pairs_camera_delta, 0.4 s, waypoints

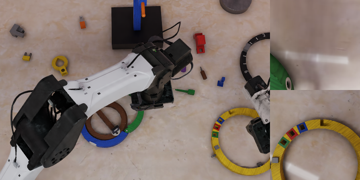R 277 85 747, -19 5 98, 89 -41 19, 24. L 44 38 874, 4 39 92, 99 -13 1, 0. Camera 845, 0 -39 -92

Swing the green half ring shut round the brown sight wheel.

R: position x=+2 y=-3 z=-8 rotation rx=+2.8 ry=+0.0 rz=+1.6 grip=-1 | L: position x=-16 y=+0 z=+8 rotation rx=-0.1 ry=-4.0 rz=-2.6
